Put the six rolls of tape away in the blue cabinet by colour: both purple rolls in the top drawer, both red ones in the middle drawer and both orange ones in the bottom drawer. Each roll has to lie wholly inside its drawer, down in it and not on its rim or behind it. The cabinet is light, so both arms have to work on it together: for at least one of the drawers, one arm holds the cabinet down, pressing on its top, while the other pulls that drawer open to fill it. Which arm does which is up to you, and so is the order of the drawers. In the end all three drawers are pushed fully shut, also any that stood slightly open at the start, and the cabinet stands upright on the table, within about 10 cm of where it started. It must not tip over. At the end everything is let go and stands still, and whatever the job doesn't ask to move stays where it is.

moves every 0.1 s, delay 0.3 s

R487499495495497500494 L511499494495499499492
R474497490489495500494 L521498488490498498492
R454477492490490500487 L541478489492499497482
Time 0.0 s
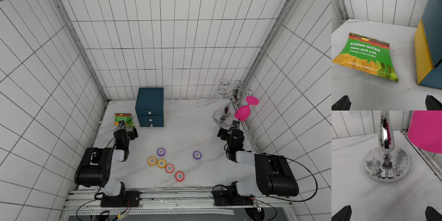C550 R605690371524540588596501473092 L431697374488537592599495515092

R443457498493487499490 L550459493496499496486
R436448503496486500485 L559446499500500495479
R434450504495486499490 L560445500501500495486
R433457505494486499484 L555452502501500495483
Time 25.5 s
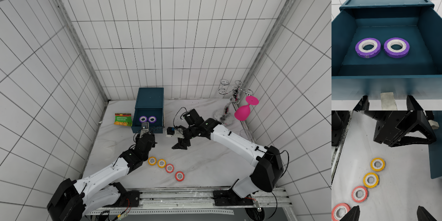C550 R507668334430572499492494600072 L469674354502542591600505496047

R511551460500512502505 L507478563507502496500
R509549462500509502500 L506479561507501497500
R509544475499507500500 L505480550507502497500
R511542486498506498500 L504481541507501498500
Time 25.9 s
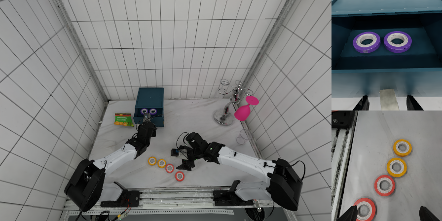C550 R513687315433574500497497600077 L469676372501544590600505496047

R507525499499506499500 L503481532507501498500
R505515502500505499500 L502481530507500498500
R503505503500504500500 L501482524507500498500
R504504501500504500500 L501483518507500498500
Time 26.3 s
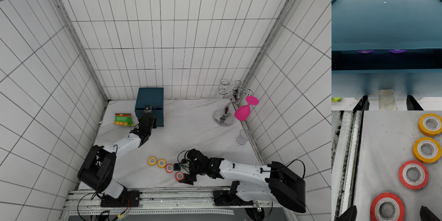C550 R516703305435576500500499600079 L470676385502544590600505496047

R506506499499503499500 L501483513507500498500
R507507498498503498500 L501483512506500498500
R507506498498502498500 L500484512506500499500
R505503498 L500484512506500499500
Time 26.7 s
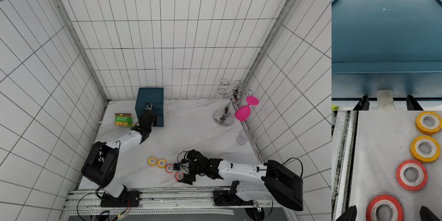C550 R516703306434575503502498600079 L470675388502544590600504496047

R503502499 L499485497506499499500
R502501499 L497485482506499498500
R501499500 L499490471506499498500
L498496463506499498500
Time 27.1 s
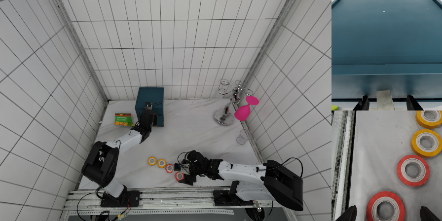C550 R517705305435576503504500600079 L470675389502543590600504496047

L501517472505499498500
L499535482504499497500
L496549493500498499500
L497556498496499501500
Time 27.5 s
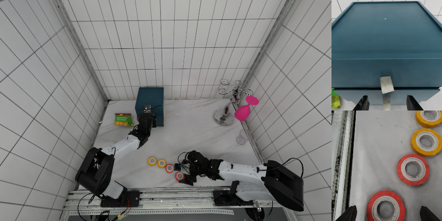C550 R517705305435576503504500600079 L471672382504536593600503495047

L498540509497499501500
L499524516498500500500
L498509522
L499500526501499499500
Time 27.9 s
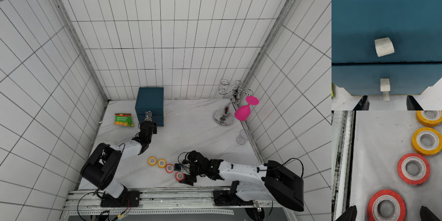C550 R518705305435576503504500600079 L470686381504538593600504495047

L501498516
L501503505
L499506498
L499506498
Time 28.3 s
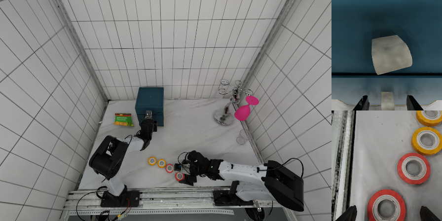C550 R518705305436576503504500600079 L470689389502537593600503496047

L499506498
L499506498
L499505498
L499505498
L499504498
L499504498
L499504498
L499504498
L499504498
L499504498
L499504498
L499503498
L499503499
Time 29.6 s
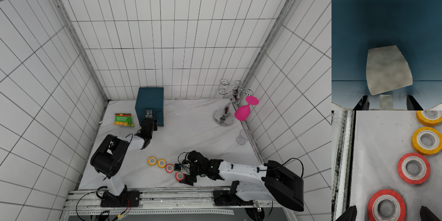C550 R518705305436576503504500600079 L470690389502538593600503496047

L499502499
hold
hold
hold
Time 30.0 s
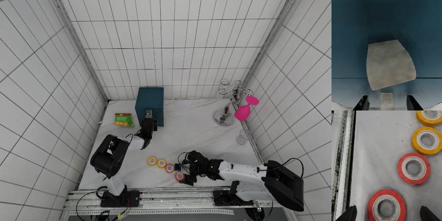C550 R518705305436576503504500600079 L470690389502538592600503496047

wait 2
R496504500501500502500
R493509501502500503500
R496515500501500501500 L500500500500500500480
R502521496499500498500 L499499500500501500480
R504517496 L499499500500501500472
R504511497 L499499500500501500482
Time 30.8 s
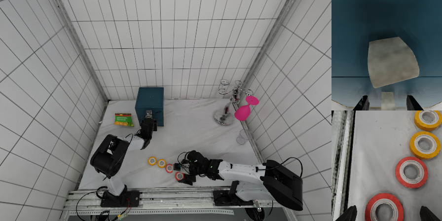C550 R516706306434575503504499600079 L470690389502538592600503496037

R503508497 L500498500500501500491
R504508497 L500498500500500500495
R504509496 L499498500500500500495
R505509496 L499498500500500500495
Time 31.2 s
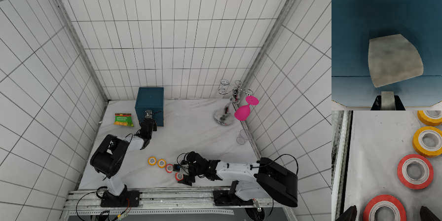C550 R516708306434575503503499600079 L469691389503539592600503495015

R504508497 L497498486501499500504
R503504499 L496498471501498500500
R501502501 L495498456
L494499450500496500500
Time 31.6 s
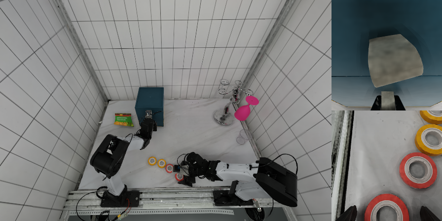C550 R517710305435576502503500600079 L469691389503539592600503495015

R500502501501501500480 L495500448500496500500
R500504501501500500480 L494501447500495500500
R500504500500500500468 L494502446499495500500
R500504501500500500478 L494503446499496500500
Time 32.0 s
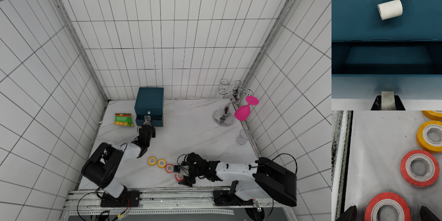C550 R517710305435576503504500600070 L468691373503539592600504495015

R508492496497500495460 L498501454500498499500
R517483490494500490460 L502499462501500498500
R514457496495497492460 L503498478
R506435506498495497490 L503498489
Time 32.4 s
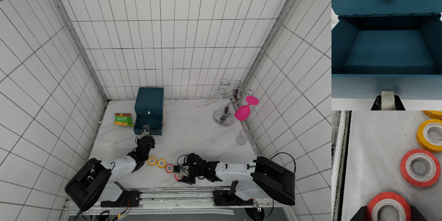C550 R517711305435576503504500600054 L467691356503539592600505495014

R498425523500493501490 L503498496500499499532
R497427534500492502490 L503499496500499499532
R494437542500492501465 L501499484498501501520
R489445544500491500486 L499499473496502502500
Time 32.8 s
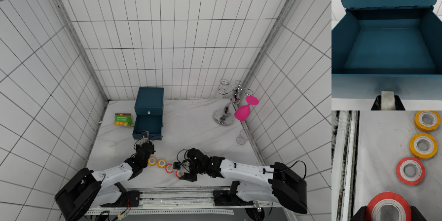C550 R517696307437577502503500600044 L467691351502539592600505495020

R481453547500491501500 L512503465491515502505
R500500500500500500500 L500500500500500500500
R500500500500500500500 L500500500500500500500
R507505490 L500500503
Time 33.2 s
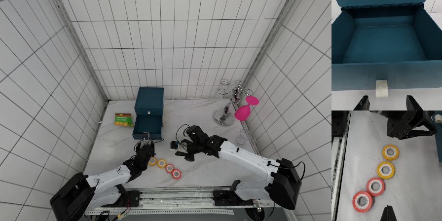C550 R511674326433574505501495600000 L469689346507540591599505490047

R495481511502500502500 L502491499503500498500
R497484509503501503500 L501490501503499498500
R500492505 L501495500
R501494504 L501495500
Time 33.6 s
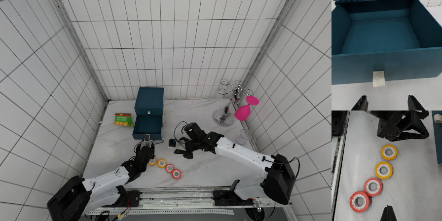C550 R510674327434575504500496600000 L469690345509542590599505487050

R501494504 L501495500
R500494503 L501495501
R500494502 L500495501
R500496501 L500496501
